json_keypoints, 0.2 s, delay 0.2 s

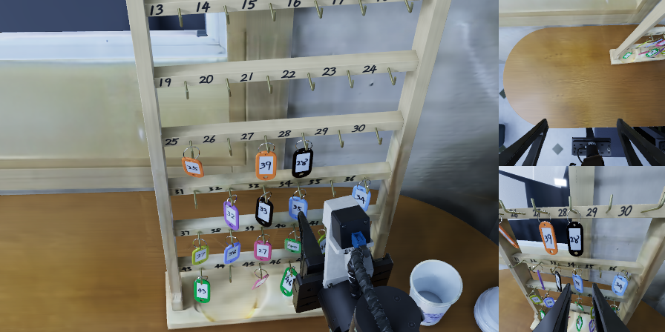R 451 -77 277, 97 26 1, 26 -97 0, 30. L 272 278 321, 48 1 -88, 1 -100 -1, 93. Camera -4 4 949, 62 -1 -78, 0 -100 1
{"right": {"points": [335.2, -107.9, 275.5, 444.9, -53.2, 276.8, 457.6, -101.3, 276.8]}, "left": {"points": [214.4, 276.6, 426.5, 272.3, 221.2, 320.8, 271.8, 334.4, 321.8]}}

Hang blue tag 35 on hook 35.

{"right": {"points": [335.4, -103.0, 270.5, 444.1, -46.3, 271.0, 457.7, -94.6, 271.1]}}
